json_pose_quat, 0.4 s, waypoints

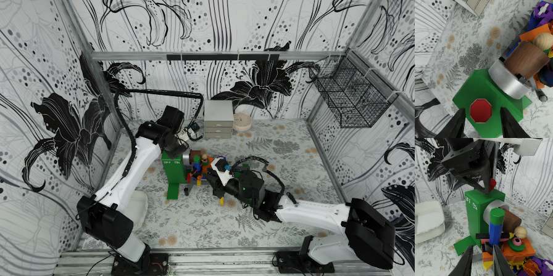R 253 53 230, 60 78 -16, 79 -61 0, 26. L 360 180 256, 50 -4 -87, -72 -58 -39, 40. Camera -125 60 884, 64 -1 -77, -1 -100 0
{"right": {"position": [0.253, 0.053, 0.230], "rotation": [0.284, -0.684, -0.338, -0.581], "gripper": 0.026}, "left": {"position": [0.360, 0.180, 0.256], "rotation": [0.101, -0.855, 0.449, -0.238], "gripper": 0.040}}

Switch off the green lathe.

{"right": {"gripper": 0.025}, "left": {"position": [0.370, 0.177, 0.246], "rotation": [0.101, -0.855, 0.450, -0.237], "gripper": 0.041}}
